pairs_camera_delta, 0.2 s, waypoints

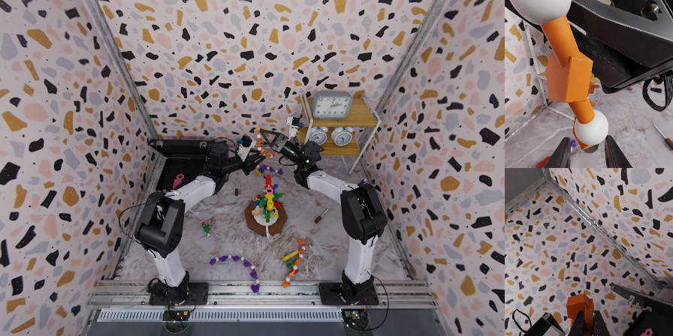R 42 -133 782, -82 -57 2, 8 -9 99, 6. L 32 -50 836, 87 -29 40, 49 67 -57, 31. Camera 879, 2 -64 -77

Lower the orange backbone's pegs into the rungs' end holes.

R: position x=+0 y=+0 z=+0 rotation rx=+0.0 ry=+0.0 rz=-0.1 grip=-6 | L: position x=+7 y=-2 z=+3 rotation rx=+0.0 ry=+0.0 rz=-0.5
